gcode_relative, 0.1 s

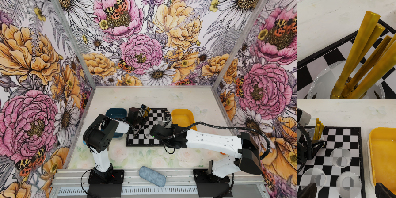R 237 -36 183, 77 2 -64, 3 -100 0, 83. L 394 89 54, 68 -47 -56, -56 -83 1, 60. Camera -126 68 879, 64 -1 -77, -1 -100 1

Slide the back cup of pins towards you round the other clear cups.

T1 G91 G1 X0.0 Y0.0 Z0.0 A0.0 B0.0 C0.0 S83.9
T2 G91 G1 X-9.5 Y6.7 Z-0.3 A0.0 B0.1 C2.9 S56.5
